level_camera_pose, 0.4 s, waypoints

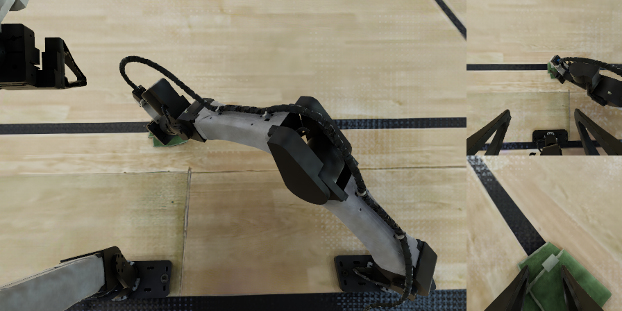R -214 529 372, -58 69 42, 59 0 81, 48. L -277 239 250, 0 88 47, 100 -2 2, 93. Camera 551, 1 89 46, 100 -1 0
R447632343442569542559500581048 L431560313500588547600498502093

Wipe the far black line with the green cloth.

R447639324447575539560501580048 L431560312
